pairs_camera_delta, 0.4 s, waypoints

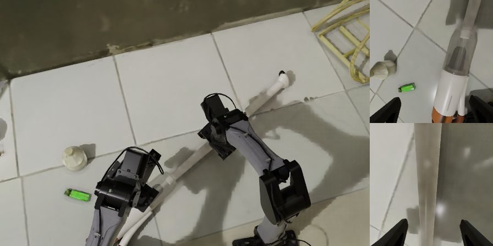R 99 68 1204, -7 27 96, 68 72 -15, 70. L -147 171 1033, -6 6 100, 79 61 1, 92. Camera 1204, 0 -43 -90

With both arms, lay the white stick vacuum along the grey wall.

R: position x=+0 y=-12 z=-16 rotation rx=+3.8 ry=-1.0 rz=+1.8 grip=+1 | L: position x=+39 y=+22 z=+42 rotation rx=-6.4 ry=-1.7 rz=+8.9
